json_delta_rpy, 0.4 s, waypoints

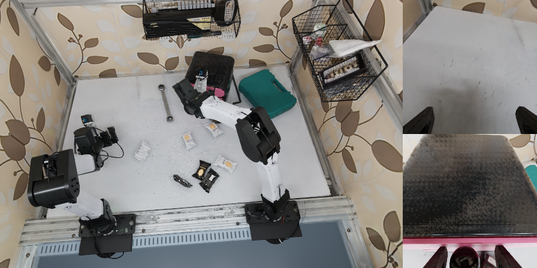R 477 -89 159, 79 -30 -54, -33 -94 5, 49. L 373 357 70, 85 6 -52, 14 -98 11, 90. Camera -193 -37 969, 50 -3 -87, -8 -100 -1

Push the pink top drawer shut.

{"right": {"position": {"x": 7.6, "y": 3.3, "z": -1.4}, "rotation": {"roll": 1.5, "pitch": -0.6, "yaw": 1.0}, "grip": 0.53}, "left": {"position": {"x": 0.1, "y": 0.0, "z": 0.2}}}
